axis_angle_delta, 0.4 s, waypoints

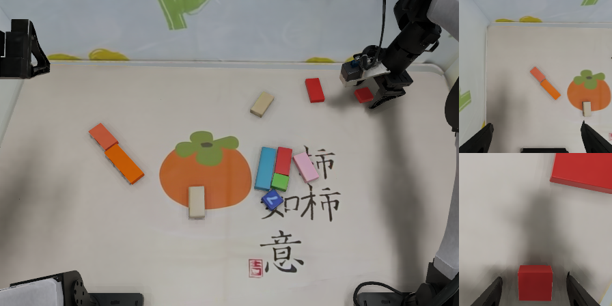R 464 -285 15, -8 24 -97, 96 28 -1, 66. L 275 319 310, 43 -3 -90, -2 -100 2, 92. Camera -3 45 619, 45 -1 -89, 0 -100 2

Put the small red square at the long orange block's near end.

right position: 0.1 0.1 0.0; rotation: 0.07 -0.98 0.17 0.8; gripper: 6.6
left position: 0.0 0.0 0.0; rotation: 0.05 -1.00 -0.04 0.1
